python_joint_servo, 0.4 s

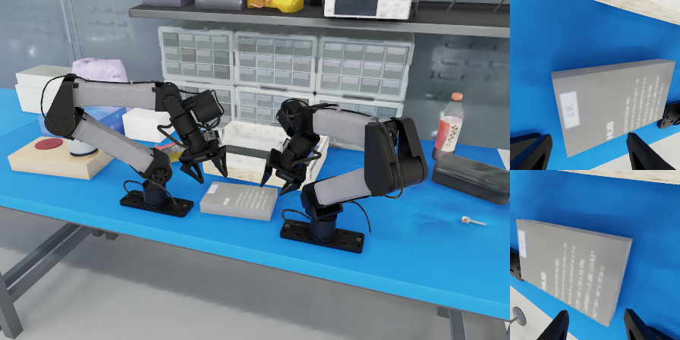R joints 46 37 28 -56 -15 37, 73 -82 77, 7 47 -88, 23 -86 -45, 54. L joints -57 38 31 -60 8 -62, 72 89 81, 10 -38 -92, 5 -92 39, 73. Camera -820 -332 635, 83 28 -48, 32 -95 0
right.servo_j([0.795, 0.646, 0.491, -0.985, -0.270, 0.649])
right.gripper.move(0.054)
left.servo_j([-0.993, 0.665, 0.539, -1.042, 0.137, -1.082])
left.gripper.move(0.073)

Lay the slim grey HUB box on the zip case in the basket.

right.servo_j([0.801, 0.632, 0.470, -0.935, -0.264, 0.725])
right.gripper.move(0.055)
left.servo_j([-1.038, 0.594, 0.504, -1.063, 0.127, -1.176])
